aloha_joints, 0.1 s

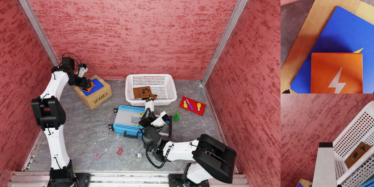R joints 59 83 26 58 61 51, 297 -102 218, 100 -4 1, -2 -63 -78, 20. L joints 6 127 123 -57 11 20, 540 325 165, 47 -14 -87, -29 -96 0, 81. Camera -135 -45 882, 64 -1 -77, 1 -100 1
[0.109, 2.221, 2.139, -1.002, 0.192, 0.348, 0.89, 1.028, 1.451, 0.446, 1.010, 1.067, 0.899, 0.22]

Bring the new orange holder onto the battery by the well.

[0.097, 2.257, 2.136, -0.963, 0.189, 0.339, 0.89, 1.028, 1.451, 0.446, 1.010, 1.067, 0.899, 0.10]
